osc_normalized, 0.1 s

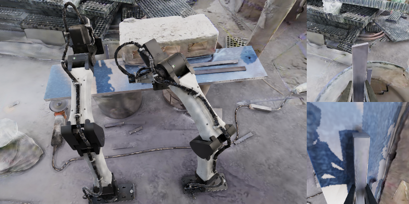R 367 -46 366, 61 -2 -79, 79 4 61, 13. L 575 223 394, 92 3 -39, 4 -100 2, 17. Camera -96 10 920, 53 -3 -85, -10 -99 -2

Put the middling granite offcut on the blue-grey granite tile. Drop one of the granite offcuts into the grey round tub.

[0.000, 0.000, -0.002, 0.004, 0.004, -0.007, 1.00, 0.001, 0.001, -0.002, -0.001, 0.004, -0.001, 1.00]
